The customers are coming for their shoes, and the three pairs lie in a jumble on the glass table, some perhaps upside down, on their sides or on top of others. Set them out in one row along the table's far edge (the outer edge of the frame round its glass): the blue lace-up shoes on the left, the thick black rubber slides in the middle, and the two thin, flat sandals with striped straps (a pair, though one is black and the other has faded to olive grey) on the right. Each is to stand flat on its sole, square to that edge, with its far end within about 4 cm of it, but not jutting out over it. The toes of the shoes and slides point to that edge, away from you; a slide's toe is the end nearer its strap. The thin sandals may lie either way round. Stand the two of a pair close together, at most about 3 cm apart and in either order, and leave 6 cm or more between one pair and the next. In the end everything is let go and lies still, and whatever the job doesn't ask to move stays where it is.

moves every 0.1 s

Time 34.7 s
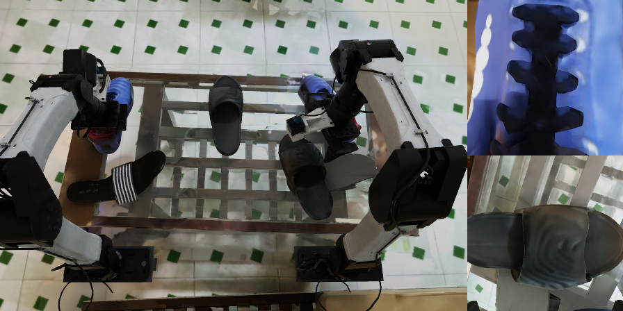C571 R553682319479594472470521593094 L422698339495598518600505500081

L504504524510503497490
L504505522509502497490
L504505521508502497490
L503504520508502497490
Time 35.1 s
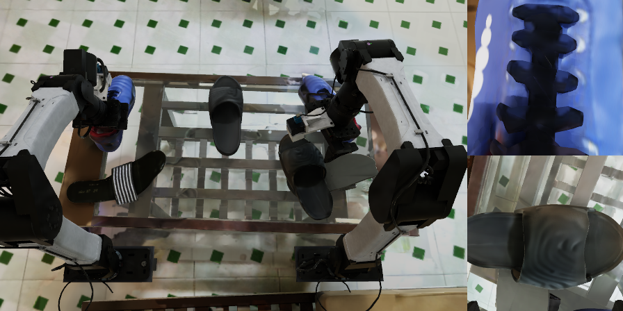C571 R553682319479594472470521593094 L423699340497598520600504499081

L502502518508501498490
L501498515507500499490
L500496513506500500490
L500496510504500500490
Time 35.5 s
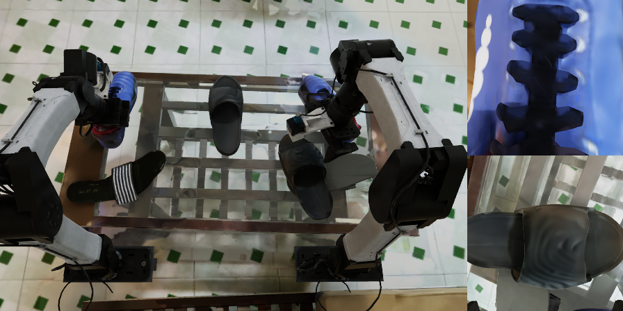C571 R553682319479594472470521593094 L424700343498597524600502498081

L499497506
L500498503
L500498502
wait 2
L499498501
L500498501
L499498501
L499498501
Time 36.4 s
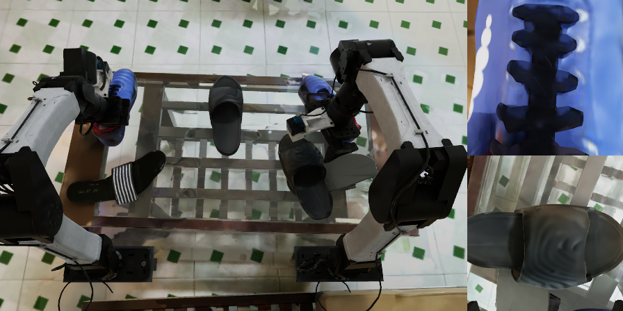C571 R553682319479594472470521593094 L424699344499597526600502498081

hold
hold
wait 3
L499509498500500500490
L499517498501501499490
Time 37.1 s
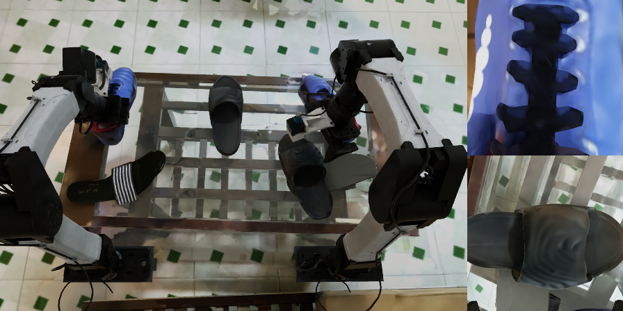C571 R553682319479594472470521593094 L423699345499596527600502498081

L499522498
L500525497
L502523498
L502519501
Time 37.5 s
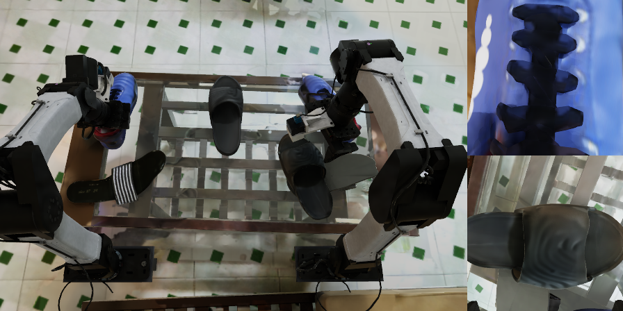C571 R553682319479594472470521593094 L423705344499597526600502498081

L502513501
L502509500
L502507499
L502506498
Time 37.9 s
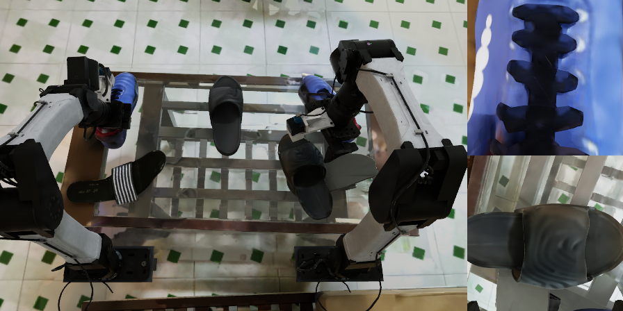C571 R553682319479594472470521593094 L423706345499596527600502498081

L502507497
L502507496
L502506497500501500514
L502503498501501500514
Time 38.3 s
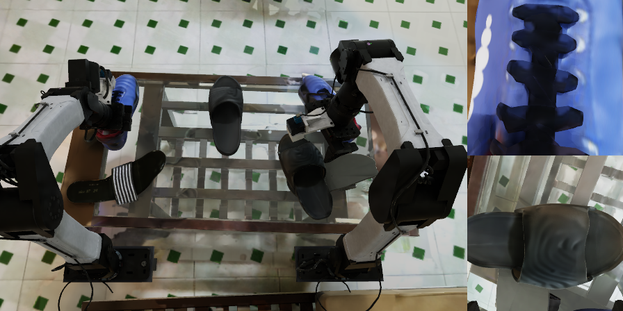C571 R553682319479594472470521593094 L423707345499596528600501498087

L501501499501501500512
L501502496
L501501494
L501500495
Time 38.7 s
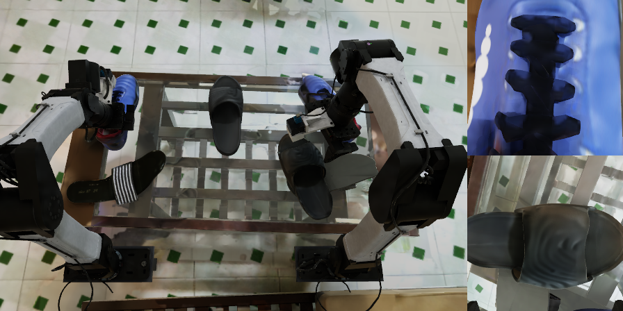C571 R553682319479594472470521593094 L423708345500596529600501497093

L501500495
L501500496
L500500496
L500499497
L500499497
hold
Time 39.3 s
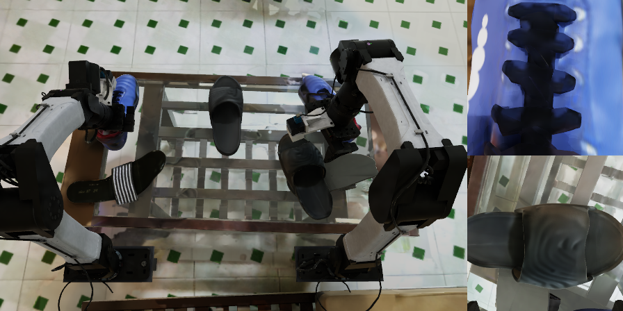C571 R553682319479594472470521593094 L423708344500596528600501497093

hold
hold
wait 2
L500491498
L500482495
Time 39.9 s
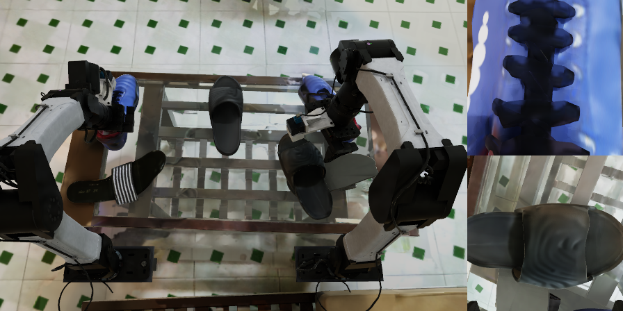C571 R553682319479594472470521593094 L423707343500596528600501497093

L500468492
L500459491
L500450492500500500493
L500445491500500500493
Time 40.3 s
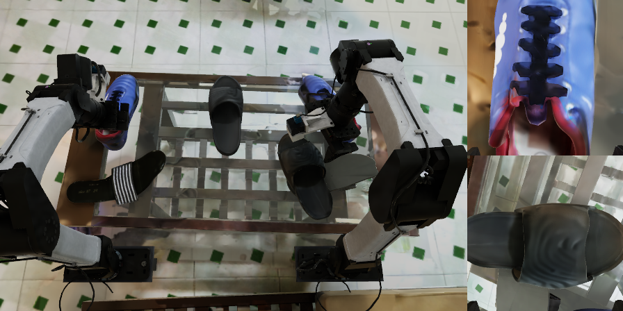C571 R553682319479594472470521593094 L423695341500596529600501497089

L509450475497497499495
L518457458495493498500
L525474436492488498500
L529487425492485498500
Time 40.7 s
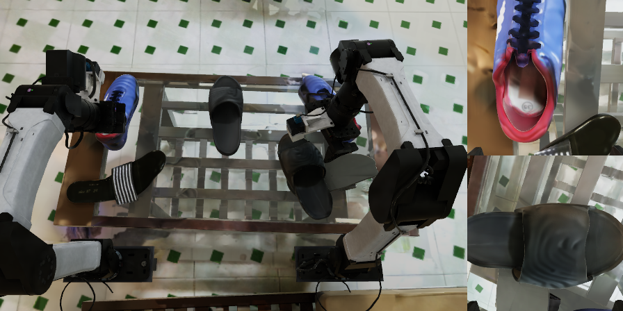C571 R553682319479594472470521593094 L429680329501595530600499500086

L522504416490481498500
L515513415490478499500
L506520430491478501500
L500525442493480502500
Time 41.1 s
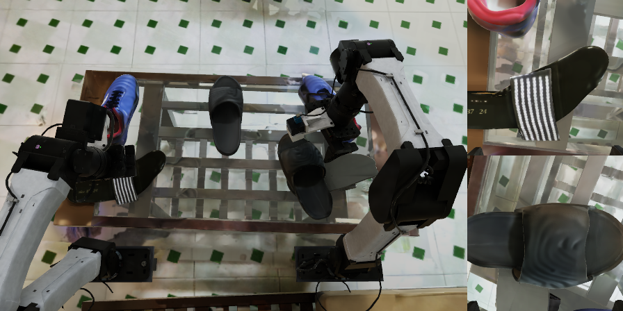C571 R553682319479594472470521593094 L436683303499597523599497514086

L495527466495484502500
L493526483496487502500
L494516497498491502500
L496508504500494502500
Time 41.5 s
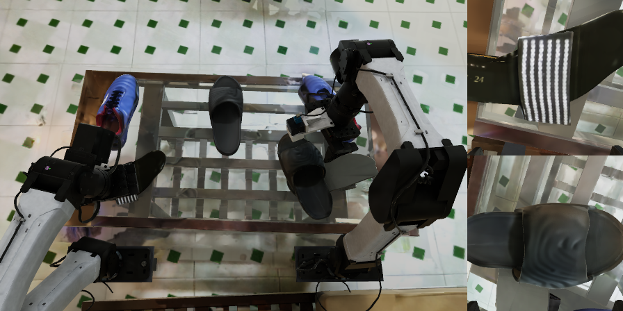C571 R553682319479594472470521593094 L435690295497598518597499523086

L497502507502496502500
L497501506501497502500
L497502505501497502500
L497502504501498502500
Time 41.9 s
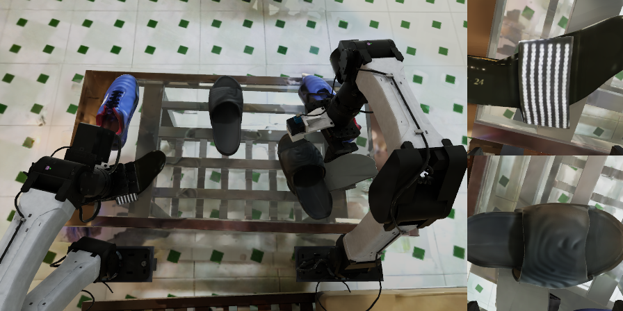C571 R553682319479594472470521593094 L434690296496598519597499525086

L497502504
L498502502
hold
hold
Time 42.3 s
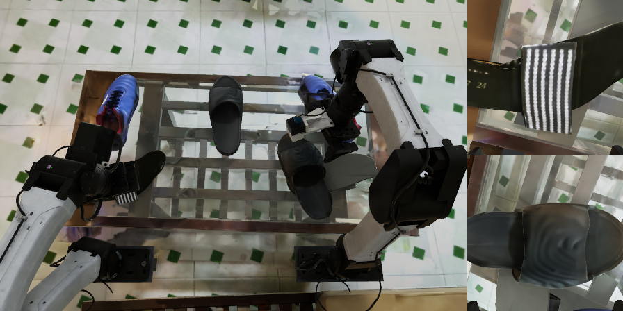C571 R553682319479594472470521593094 L434691297495598520597500526086

hold
hold
L500512502
L499523505
L498534507
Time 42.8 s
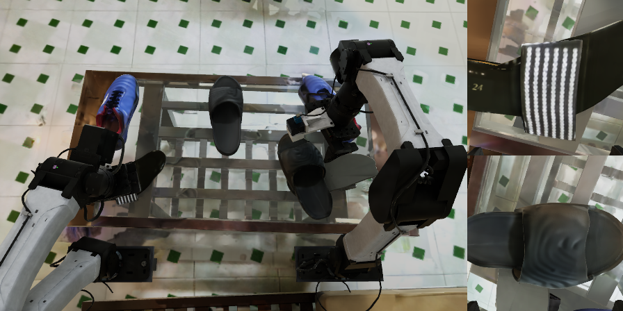C571 R553682319479594472470521593094 L434696296494598517596501526086

L499536512
L499530515503500500500
L501523517504501500500
L501516516505502499500
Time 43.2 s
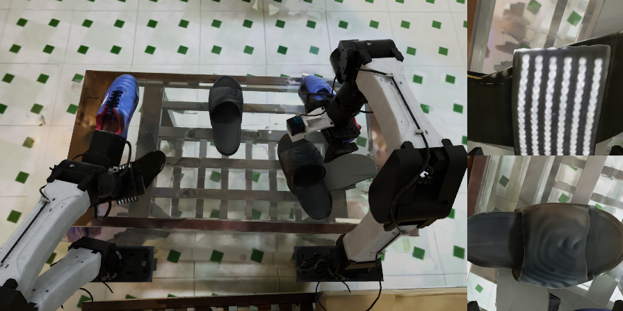C571 R553682319479594472470521593094 L433707298493599515596502527086

L500515514505502499500
L499509510504502499490
L500504508503502499490
L501500507502502499485
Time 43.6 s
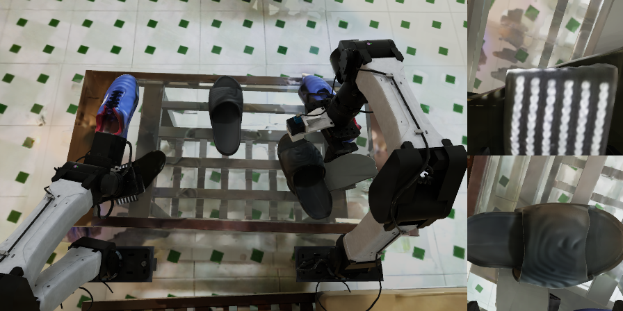C571 R553682319479594472470521593094 L433710300494598518596501528075

L501499504501502500490
L501500502500502500488
L501499502500502500492
L501499502500501500489
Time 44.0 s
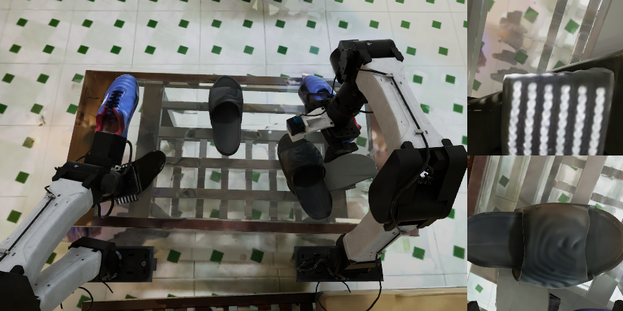C571 R553682319479594472470521593094 L433710300494598519596501527059

L501499501500501500492
L501499502501501499488
L501499502501500500491
L501499502501500500483
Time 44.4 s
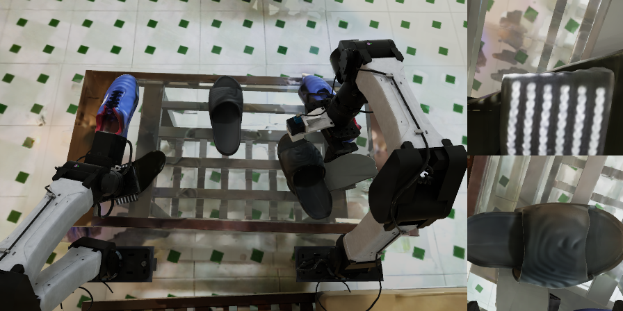C571 R553682319479594472470521593094 L433710300494598518596501526053

L501499502501500499483
L500499502501500499460
L500499502501500499460
L501499502501500500460
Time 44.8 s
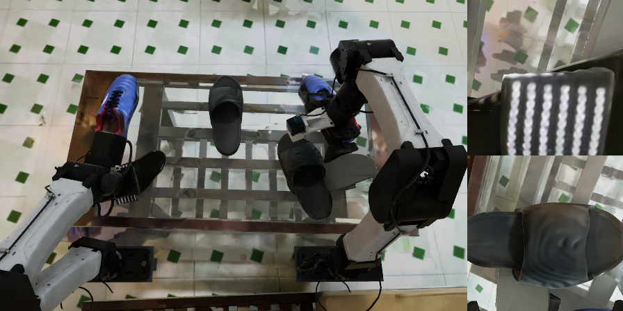C571 R553682319479594472470521593094 L433710300494598519597501526052

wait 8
L500488501
L500477501
L516469503502509497490
L530468500501519495490
L551475493500530493490
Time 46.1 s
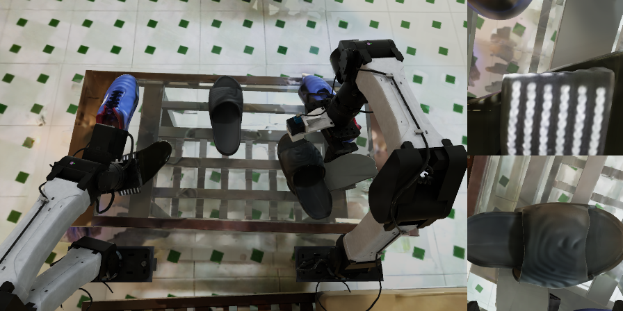C571 R553682319479594472470521593094 L439701304499597526599496516052

L563481487499536491490
L571479484499530490490
L572474484499522489490
L574476486497518493490
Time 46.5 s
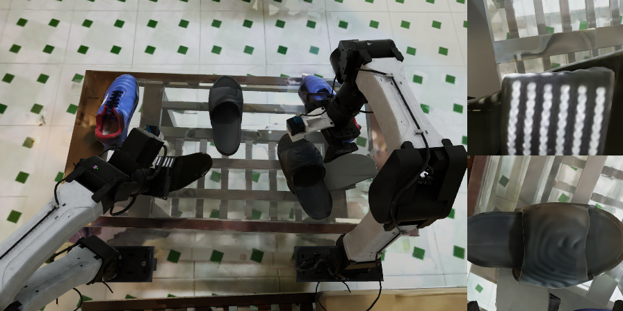C571 R553682319479594472470521593094 L462693301518595526597487481052

L573482487496516497490
L567500490496521505490
L559513494498526511490
L547523499500527514490
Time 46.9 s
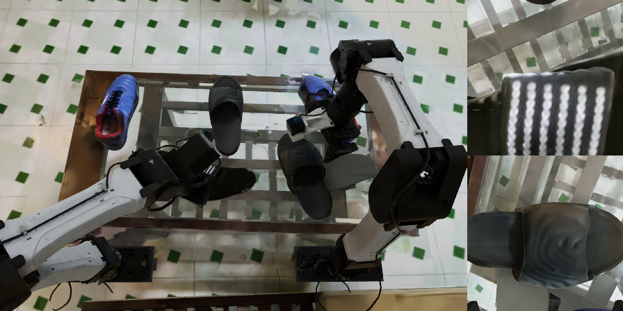C571 R553682319479594472470522593094 L485693297520597516590489457052

L539526501503528514490
L526522502504522510490
L516518502504517507490
L506510503503510505490
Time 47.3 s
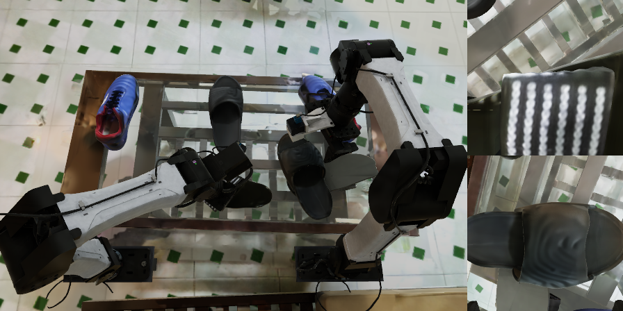C571 R553682319479594472470522593094 L494701296514598514579497439052

L502504504503506503490
L501501503502503502490
L500500502502502502490
L499500501501502502490
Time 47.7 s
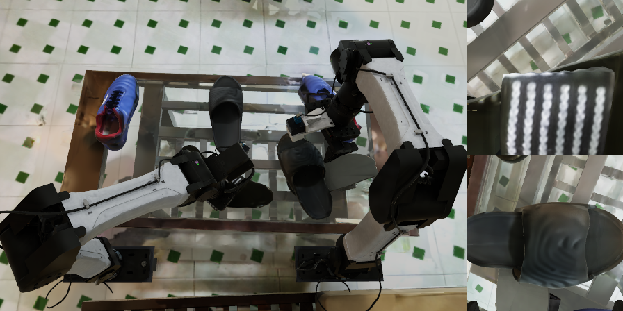C571 R553682319479594472470522593094 L495701297514598515578499437052

L499501500501502503490
hold
hold
L497501499
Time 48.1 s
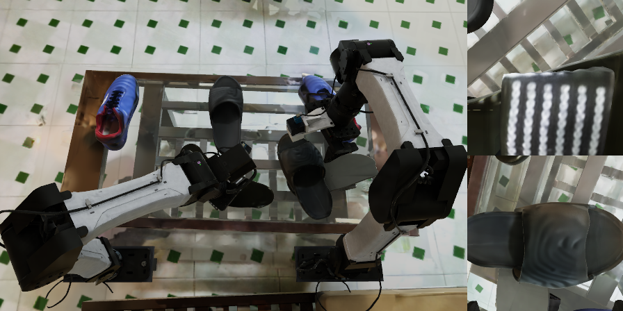C571 R553682319479594472470522593094 L496701297513598516577500436052

L496501499
L497501499
L498501499
hold
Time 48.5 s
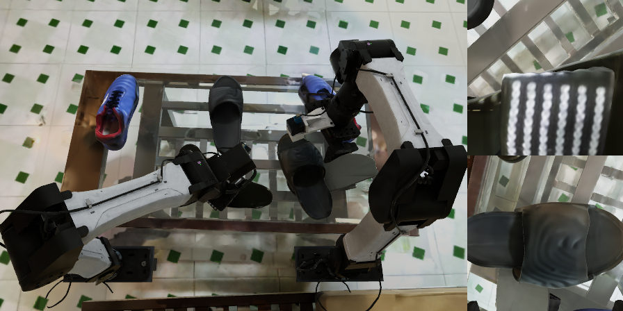C571 R553682319479594472470522593094 L495702297512598516576501435052

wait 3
L500507500500499499490
L500515499500498498490
L500519499500498498490
L498522498
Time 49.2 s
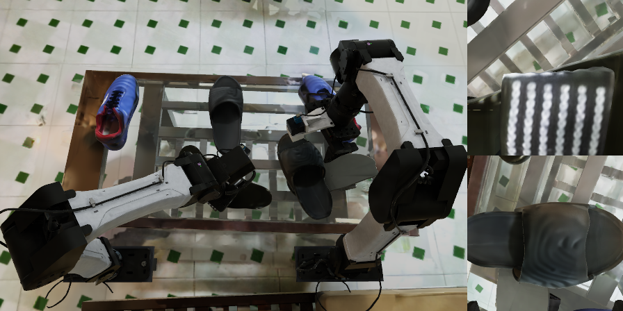C571 R553682319479594472470522593094 L495704297512598516576501435052

L499520499
L501518500500498497490
L501513500500498497490
L501509500
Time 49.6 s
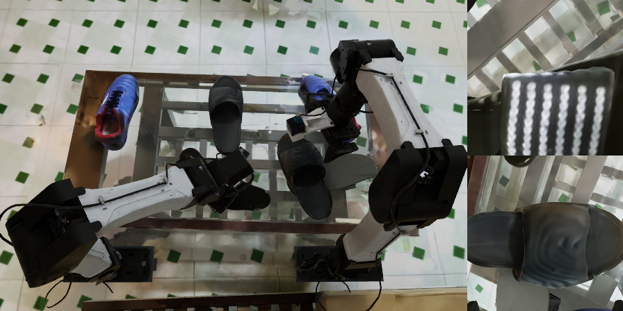C571 R553682319479594472470522593094 L495708297512598516576501435052

L501506499
L500506498
L499506498
L499506497
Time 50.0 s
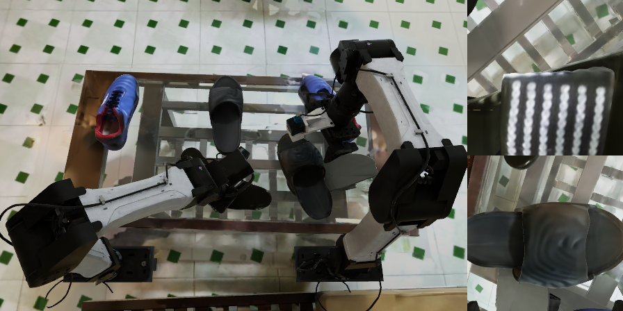C571 R553682319479594472470522593094 L495709297513598517577501436052

L499505497499499500516
L500503498499499499516
L501501499499500499515
L499502498
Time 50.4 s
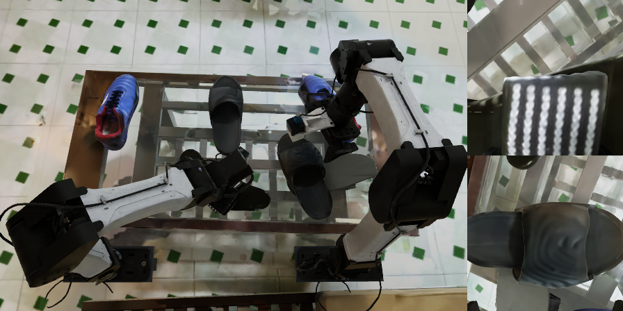C571 R553682319479594472470522593094 L495709297514597517577500436067

L498501497
L498501497
L498501498
L498501499
